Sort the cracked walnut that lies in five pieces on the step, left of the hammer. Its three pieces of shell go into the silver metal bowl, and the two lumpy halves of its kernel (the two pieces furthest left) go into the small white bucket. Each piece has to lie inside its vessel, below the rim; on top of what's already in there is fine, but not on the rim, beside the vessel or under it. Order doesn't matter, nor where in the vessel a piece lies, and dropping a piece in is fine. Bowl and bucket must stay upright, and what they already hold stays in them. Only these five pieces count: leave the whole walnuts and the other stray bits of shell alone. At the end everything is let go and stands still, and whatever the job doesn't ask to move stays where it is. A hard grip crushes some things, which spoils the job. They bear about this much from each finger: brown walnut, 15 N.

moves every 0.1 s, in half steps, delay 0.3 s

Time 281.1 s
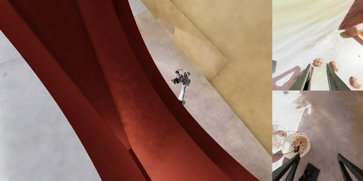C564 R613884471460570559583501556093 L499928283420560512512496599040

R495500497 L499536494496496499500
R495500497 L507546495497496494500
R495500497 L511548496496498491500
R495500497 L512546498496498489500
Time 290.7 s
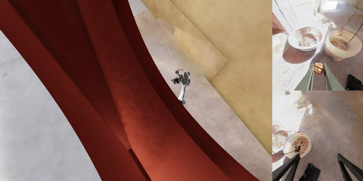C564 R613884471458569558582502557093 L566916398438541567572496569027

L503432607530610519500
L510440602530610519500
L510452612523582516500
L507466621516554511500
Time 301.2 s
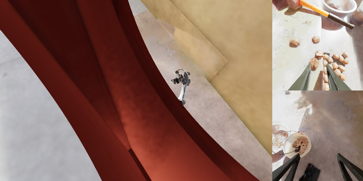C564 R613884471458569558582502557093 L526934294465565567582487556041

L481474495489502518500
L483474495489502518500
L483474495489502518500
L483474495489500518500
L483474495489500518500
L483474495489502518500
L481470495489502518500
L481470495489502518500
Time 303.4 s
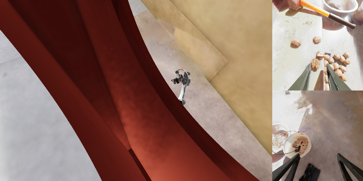C564 R613884471458569559582502557093 L525933294463566566583490555041

L483502495492500514500
L487510496494500511500
L491512497495500509500
L491510497495500509500
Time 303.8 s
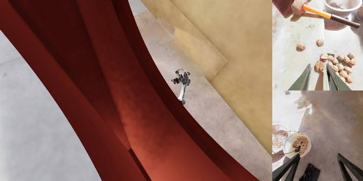C564 R613884471458569559582502557093 L522932293460566564584498555041

L491508497495500507500
L491502497497500507495
L493498497497500507495
L494498499497500507495
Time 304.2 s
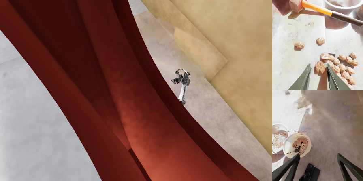C564 R613884471458569559582502557093 L522935293460566564584498555041

L496498499497500507495
L496496499497500505495
L496498499497500505495
L496498499497500505495
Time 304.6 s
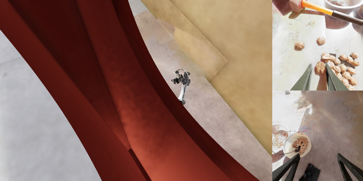C564 R613884471458569559582502557093 L522936293459566564584499555035

L494496499497500507495
L496496499497500505495
L496496499497500505495
L496498499497500505495
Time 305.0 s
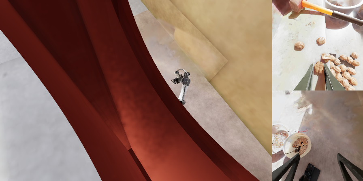C564 R613884471458569559582502557093 L522936293459565564584499555027

L496496499497500505495
L496496499497500505495
L496496499497500505508
L494496499497500507500
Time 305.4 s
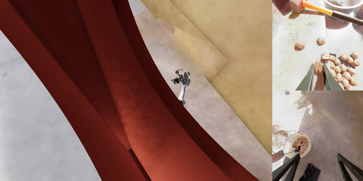C564 R613884471458569559582502557093 L522936293459565564584499555024

L494496499497500507500
L496498499
L496498499
L496498499
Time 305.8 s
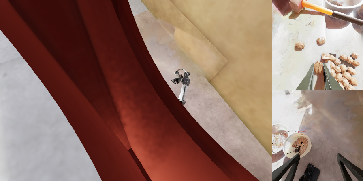C564 R613884471458569559582502557093 L522936293459565564584499555024

L496498499
hold
hold
hold
hold
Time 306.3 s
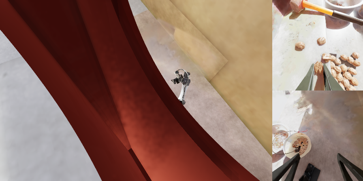C564 R613884471458569559582502557093 L522936293459565563584500555024

hold
hold
hold
hold
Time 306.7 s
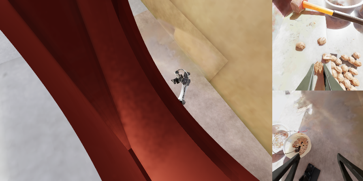C564 R613884471458569559582502557093 L521936293458565563584502555024

hold
L502476502504496497500
L502454502506492497500
L502408512512484498500
L504368522516476497500
L520368576520488500500
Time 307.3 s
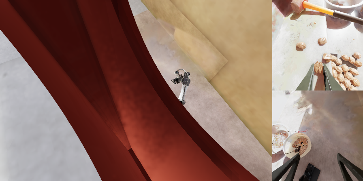C564 R613884471458569559582502557093 L521936293457565563584502555024

L532386624523502502500
L544424665525514504500
L543454673525518504500
L537472664523520504500
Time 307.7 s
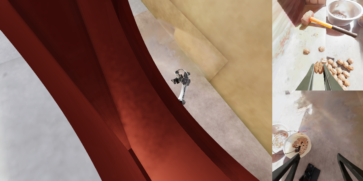C564 R613884471458569559582502557093 L522919298452562562579501561024

L528472656520520509500
L523476654520522511500
L526480658522524510500
L526484658522524508500
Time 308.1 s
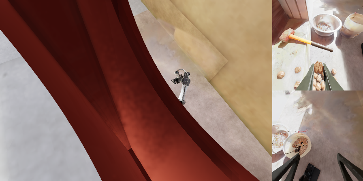C564 R613884471458569559582502557093 L532911328461555574586495550024

L524486658522524508500
L522486659522526508500
L522486659522526508500
L521484661522524510500
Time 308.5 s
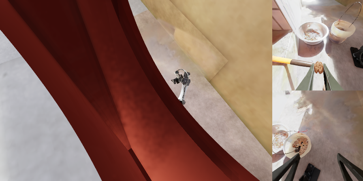C564 R613884471458569559582502557093 L540910355473547584594493535024

L521484661522524510500
L521480663522524510500
L515480664522524512500
L505496666522522508500
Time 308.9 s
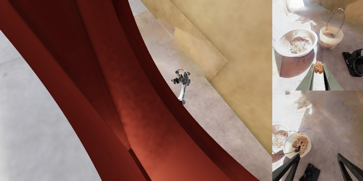C564 R613884471458569559582502557093 L549910383489539591598491516024

L496510669519522505500
L480508664515510505500
L471494657512500510500
L462490639510492512500
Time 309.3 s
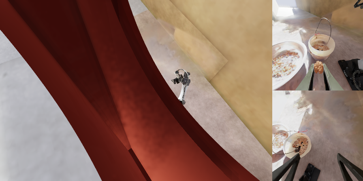C564 R613884471458569559582502557093 L557908406503531595600493499024

L455492626508488511500
L452502606505486507500
L453510592503486506500
L456512571501488506500
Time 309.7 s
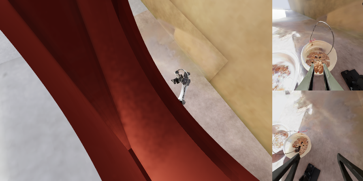C564 R613884471458569559582502557093 L560911433514526596599492488024

L460510558501488506500
L464508537501490506517
L470510524501490504517
L472512515501492504511
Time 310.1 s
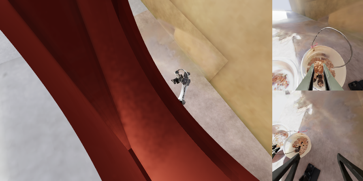C564 R613884471458569559582502557093 L558911446512525596599494490024

L472514515501492504500
L472514515501492504500
L474514515501492504500
L474514515501492504500
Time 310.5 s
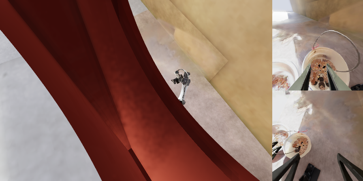C564 R613884471458569559582502557093 L557911448510525596599494491041

L474514515501492504500
L474514515501494504500
L474512515501494504500
L474512515501494504500
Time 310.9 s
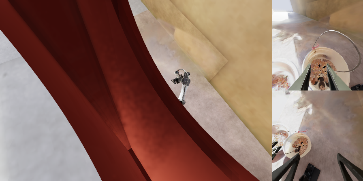C564 R613884471458569559582502557093 L557911448510525596599494491041

L474512515501494504500
L476514514501494504500
L476514514501494504500
L477514510500494502500
L481506509503494504500
L483504509503494504500
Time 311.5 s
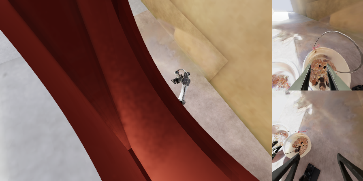C564 R613884471458569559582502557093 L556911449510525596599494492041

L483504509503496504500
L483506509501496504500
L483506509501496504500
L483506509501496504500
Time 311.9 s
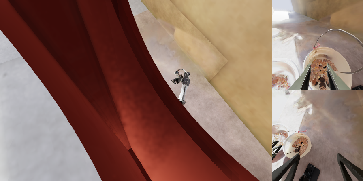C564 R613884471458569559582502557093 L555912449509526596600494492041

L483506509
L483506509
L487508506
L489504504
L489504504
L489504504
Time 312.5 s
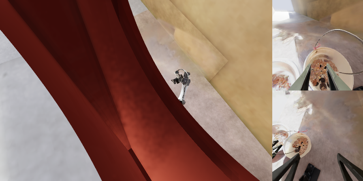C564 R613884471458569559582502557093 L555912449509526596600494493041

L489504504
L489504504
L489504504
L491504504
L492502503
L494496503
L496494501
L496494501
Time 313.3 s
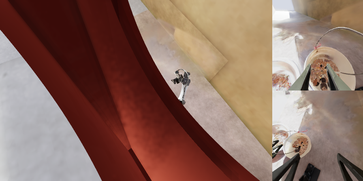C564 R613884471458569559582502557093 L554913450508526596600494494041

L498496500
L498496500
L500494480
L501490457
L509486413
L512468372
L505444337507500507500
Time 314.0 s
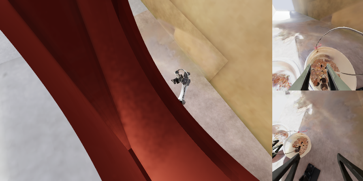C564 R613884471458569559582502557093 L554914450507526596600494494041

L505434324510500508500
L499454321502482502500
L493478324495464493500
L482498331487450486500
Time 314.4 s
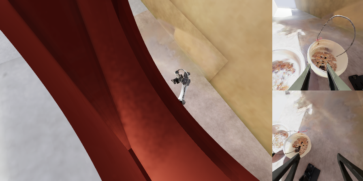C564 R613884471458569559582502557093 L552914431503528596600493498041

L468502333485440482500
L453510330484434480500
L451518326484430477500
L451526326483430475500
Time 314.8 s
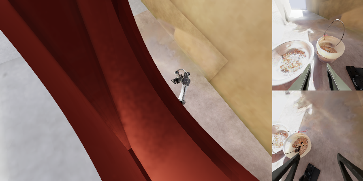C564 R613884471458569559582502557093 L547909403484529594598493518041

L455526327483428473500
L457526327483428473500
L459524327483428475500
L457516325484428477500
